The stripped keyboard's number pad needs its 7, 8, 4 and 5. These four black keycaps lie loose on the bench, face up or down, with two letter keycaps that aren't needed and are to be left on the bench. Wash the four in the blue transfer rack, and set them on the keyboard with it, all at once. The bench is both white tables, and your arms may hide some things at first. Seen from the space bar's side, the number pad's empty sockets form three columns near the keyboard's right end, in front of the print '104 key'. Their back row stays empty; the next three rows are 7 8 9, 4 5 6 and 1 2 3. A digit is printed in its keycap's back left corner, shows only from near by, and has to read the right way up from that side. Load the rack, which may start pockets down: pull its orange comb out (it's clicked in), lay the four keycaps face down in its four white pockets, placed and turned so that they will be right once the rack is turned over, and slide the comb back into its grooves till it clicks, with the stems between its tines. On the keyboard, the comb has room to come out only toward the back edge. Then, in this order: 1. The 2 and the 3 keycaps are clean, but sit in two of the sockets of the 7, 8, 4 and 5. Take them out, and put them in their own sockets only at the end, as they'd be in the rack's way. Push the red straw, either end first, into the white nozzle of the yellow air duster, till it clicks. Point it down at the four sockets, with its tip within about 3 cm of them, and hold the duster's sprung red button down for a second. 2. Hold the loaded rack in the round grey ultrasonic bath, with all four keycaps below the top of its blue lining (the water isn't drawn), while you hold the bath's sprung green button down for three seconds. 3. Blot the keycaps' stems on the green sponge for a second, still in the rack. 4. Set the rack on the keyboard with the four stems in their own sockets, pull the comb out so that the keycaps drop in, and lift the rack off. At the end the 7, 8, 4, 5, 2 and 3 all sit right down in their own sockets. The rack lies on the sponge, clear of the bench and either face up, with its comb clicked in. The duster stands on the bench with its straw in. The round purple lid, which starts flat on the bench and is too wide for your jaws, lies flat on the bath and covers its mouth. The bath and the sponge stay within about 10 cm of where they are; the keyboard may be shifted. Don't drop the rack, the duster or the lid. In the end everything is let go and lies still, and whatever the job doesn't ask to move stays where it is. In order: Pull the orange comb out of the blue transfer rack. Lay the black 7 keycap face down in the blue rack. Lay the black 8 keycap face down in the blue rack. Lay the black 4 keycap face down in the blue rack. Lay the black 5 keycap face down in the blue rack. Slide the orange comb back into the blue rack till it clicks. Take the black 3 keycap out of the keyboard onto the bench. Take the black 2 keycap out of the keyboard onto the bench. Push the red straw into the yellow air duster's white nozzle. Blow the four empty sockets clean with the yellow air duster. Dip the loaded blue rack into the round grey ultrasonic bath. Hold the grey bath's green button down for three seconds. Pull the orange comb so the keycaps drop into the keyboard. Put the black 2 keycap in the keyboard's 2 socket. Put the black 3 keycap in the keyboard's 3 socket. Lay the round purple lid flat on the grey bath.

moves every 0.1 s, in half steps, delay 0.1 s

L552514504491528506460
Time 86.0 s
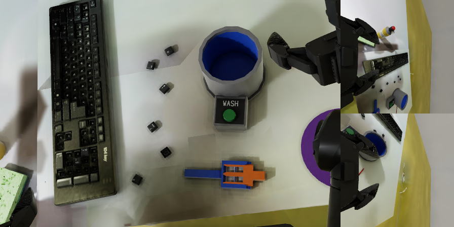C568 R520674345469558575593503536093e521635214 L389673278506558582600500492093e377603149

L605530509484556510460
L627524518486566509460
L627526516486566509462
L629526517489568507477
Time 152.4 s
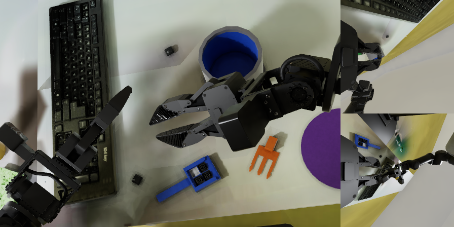C568 R458661295406534495478450584019e566599248 L444671314567493573522407470015e373633198

R481498523462538550500 L485456442491528434500
R478504521464536547500 L486454442491530432500
R455510517477522532500 L491478469493516463500
R435522511487510513500 L497504495497504495500
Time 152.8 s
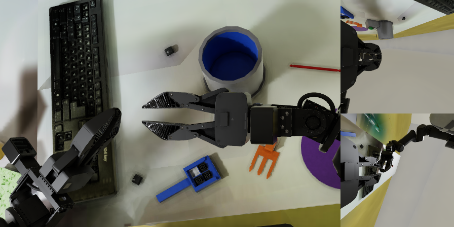C568 R453661300401503514512470594019e558611245 L442663303571467562477406476015e370632201

R456504512495504505500
R487498505
R501498504
hold
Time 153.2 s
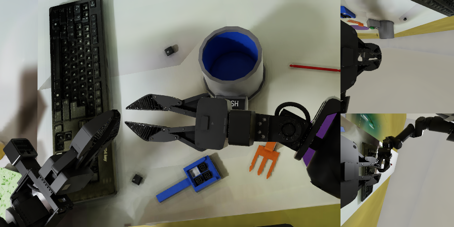C568 R447662301401502515514472595019e553616245 L442663303571467562477406476015e369632201

hold
R482502504
R464506506
R468502505
R482502504
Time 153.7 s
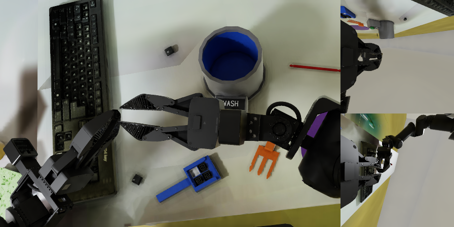C568 R443663302401501515514472595019e552617246 L442663303571467562477406476015e369632201

R495502503
R496500501
R498500500500502502495
R498500500500502502495
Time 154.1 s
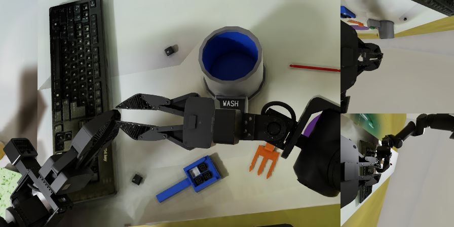C568 R442663302401501516515472595018e551617246 L442663303571467562477406476015e369632201

R498500499500500500492
R498500500500500500493
R498500500500500500494
R500500500500500500495
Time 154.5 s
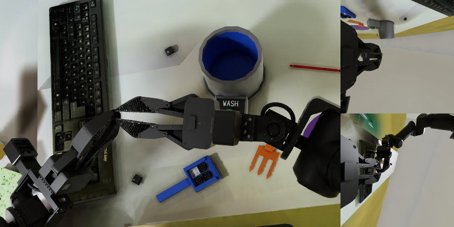C568 R442663302401501516515472595009e551617246 L442663303571467562478406476015e369632201

R500498500500500500495
R498498500500500500495
R499498502500500500495
R499498502500500500506
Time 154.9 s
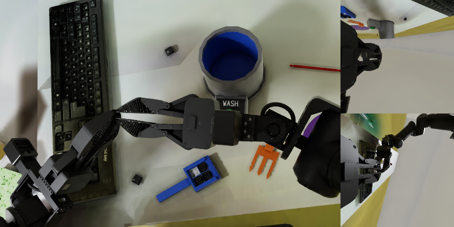C568 R442663302401502516515472595008e551617246 L442663303571467562478406476015e369632201

hold
hold
hold
L500498500500500500517
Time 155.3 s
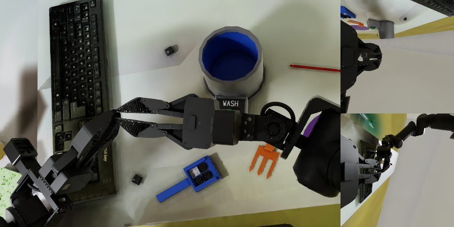C568 R442663302401502515514472595008e551617246 L442663303571467562478406476015e369632201

L500498500500500500517
L502498500500500500514
L500498500500500500506
hold
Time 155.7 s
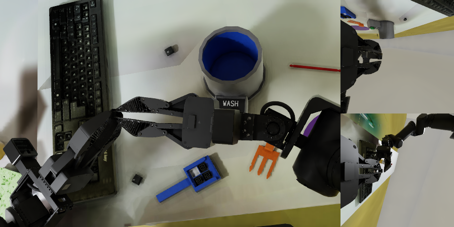C568 R442663302401502516514472595008e551617246 L442663303571467562478406476032e369632201

hold
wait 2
R512498497 L486502503
R521496495 L471506507
R538504487508496490500 L461508511
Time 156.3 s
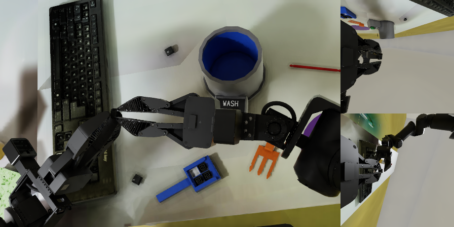C568 R444662302401501516515472595008e553615246 L439663304572467562477406476032e368632202

R547510481516492480500 L461506511
R542522484529486465500 L477502507
R527530485540480452500 L491500504
R522526487546476448500
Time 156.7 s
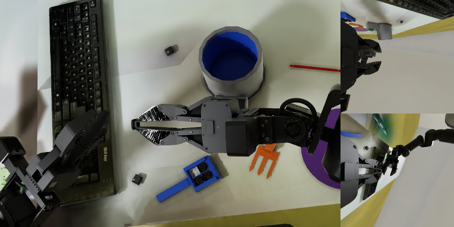C568 R452669298403525508495453588008e561607246 L435664305572468562478405476032e366631203

R521524485546474450500
R518524481542468451500
R518528479540464452500
R516528482536460453500e501490512
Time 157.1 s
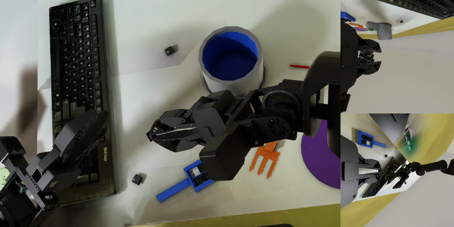C568 R456676294418558501456437564008e566599248 L435664305571467562478406476032e366631203

R518532479532456454500e491500516
R515528486531454456500
R517530484527450455500
R514530482521446456500
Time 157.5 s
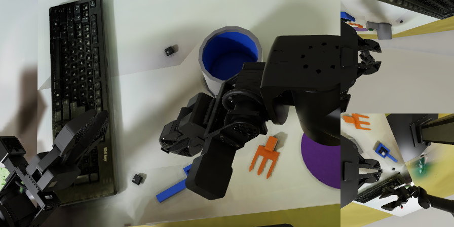C568 R462684290445583493419449529008e563599254 L435664305571467562478406476032e366631204

R515532484519446459500
R518534488515444460500
R519536483509440457500
R518536490505440458500
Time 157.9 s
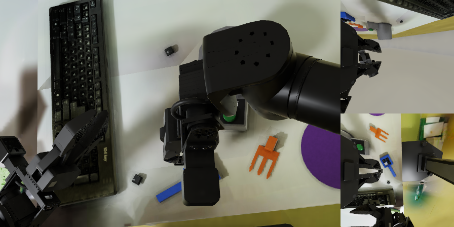C568 R466692285483597484404480480008e548602267 L435664305571467562478406476032e366631204

R520536489503442460500
R517544494503456469500
R511550495503470477500
R510536498501486487500e466518502
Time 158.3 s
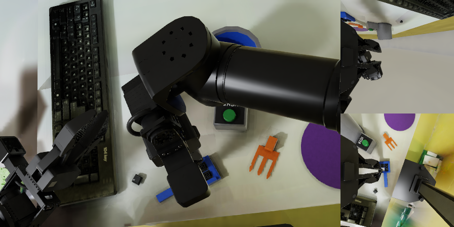C568 R468700283507599484411499454008e535605274 L435664305571467562478406476032e366631204

R504518499e488514494
R504508501
hold
hold
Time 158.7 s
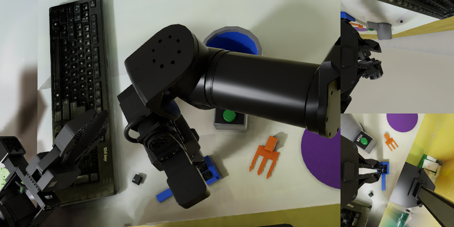C568 R469702283508598484412500453008e532607274 L435664305571467562478406476032e366631204

hold
R500504500
R499508502
R498508500
R500508500
R501510498
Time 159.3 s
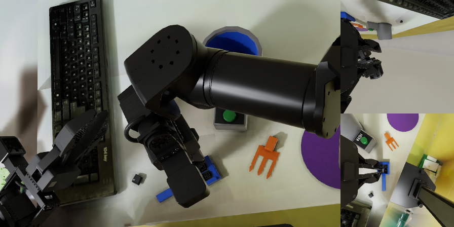C568 R468703284508598485412500453008e531607274 L435664305571467562478406476032e366631204

R501510498
R501508498
hold
hold
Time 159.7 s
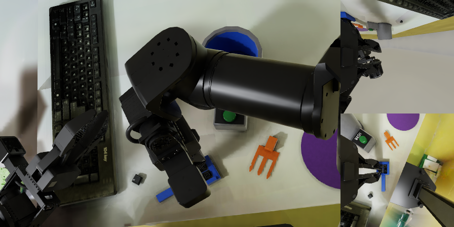C568 R469704284508598485412500453008e531607274 L435664305571467562478406476032e366631204

hold
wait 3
R500500500500500500514
R500500500500500500505
hold
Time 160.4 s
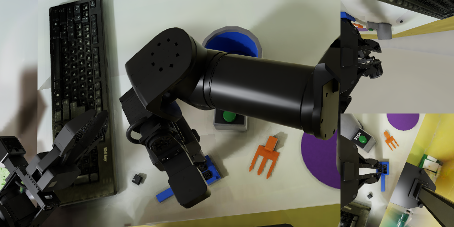C568 R469704283508598484412500453015e531607274 L435664305571467562478406476032e366631204

hold
hold
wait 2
R500488500
R500478500
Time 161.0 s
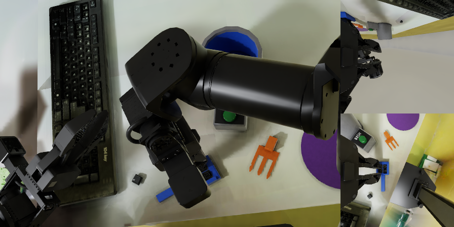C568 R469703283508598484412500453013e532606275 L435664305571467562478406476032e366631204

R501454504
R501434506
R500456508
R499486506
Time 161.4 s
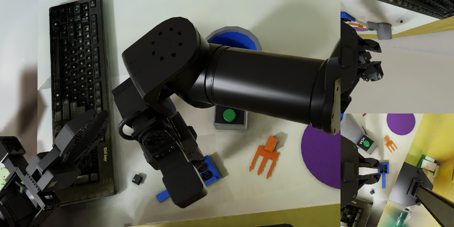C568 R468695283508598484412499453013e534605275 L435664305571467562478406476032e366631204

R503498503
R503498503
R503498503
R503498503
R503498503
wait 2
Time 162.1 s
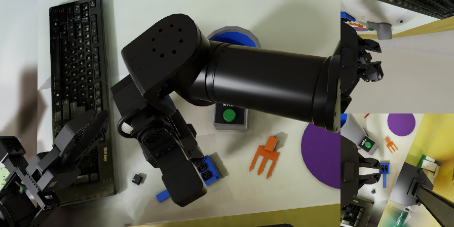C568 R469694283508598484412500453013e537604274 L435664305571467562478406476032e366631202

hold
R542492515499532502516 L514520480511498530500
R587486529497562503516 L528542463524496560500
R613494537492574500512 L531544450528498567500
R604500531490572502505 L533542449526502568500
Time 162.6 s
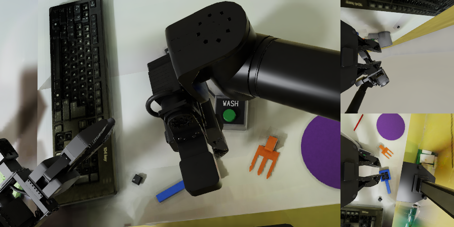C568 R482692288500598480401498487028e549601269 L439672300579486560512408463032e363629197

R606514533490572500500 L535540449528506567500
R608524532487572499500 L535538447529510565500
R584540524487556499500 L537540446529516563500
R563552516491538498500 L535542449529520563500e482484484
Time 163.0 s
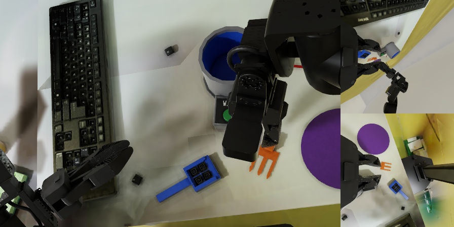C568 R504698296488596475407499538029e560597260 L446683289582519554553440440032e358625190

R528534504496518499500 L536540451531524563500e480486494
R508512498498506499500 L536538451530526561500
R496502499 L535538449528532559500
R498502499 L538538450526536558500
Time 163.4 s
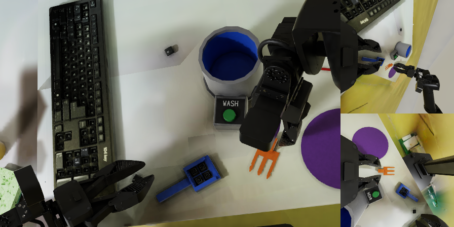C568 R506700296488596474410500543029e561597259 L451692280578543545558477422032e355623191

L532542462521530545500
L528544471515524529500
L515530484508512515500
L507508494
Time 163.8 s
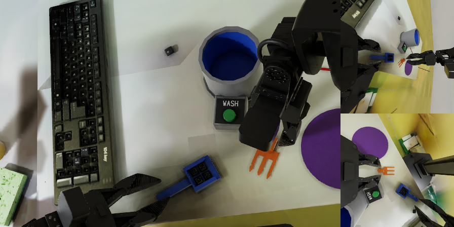C568 R506701296488596474410500543029e561597260 L456700274573557538547499412032e354624195

hold
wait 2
R500526500 L502524501
R500552500 L502548501500502502500
R501544496 L501542498
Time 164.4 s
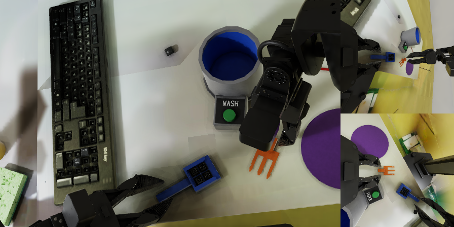C568 R506706297488596474410500543029e559599260 L456705275572557538547500412032e355625196

R503524495 L504520499
R502508501 L504506499
hold
R500500498500500502471 L502500500500502498468
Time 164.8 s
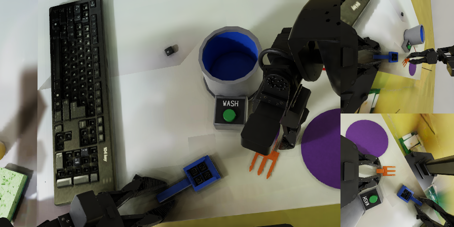C568 R506708296488596474410500543025e557600261 L456708274572558538546500411027e357626197

R498500499500500502471 L502500500500502498468
R502500500500500500481 L502500500500500500478
R500500500500500500486 L502498500500500500487
R500500500500500500486 L502498500500500500486
